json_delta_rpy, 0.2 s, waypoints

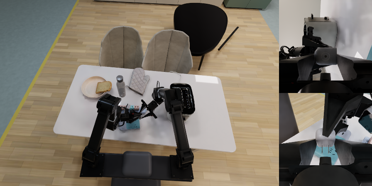R 316 -17 127, -51 72 -47, 79 61 8, 35. L 310 -6 132, 23 -94 -26, -8 25 -97, 46. Camera -93 8 1131, 51 -1 -86, 2 -100 2

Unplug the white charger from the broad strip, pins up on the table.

{"right": {"position": {"x": 0.9, "y": 2.7, "z": 4.1}, "rotation": {"roll": 0.9, "pitch": 0.1, "yaw": -0.5}, "grip": 0.00}, "left": {"position": {"x": -4.4, "y": 9.0, "z": 2.2}, "rotation": {"roll": 0.0, "pitch": 0.1, "yaw": -0.3}, "grip": 0.84}}
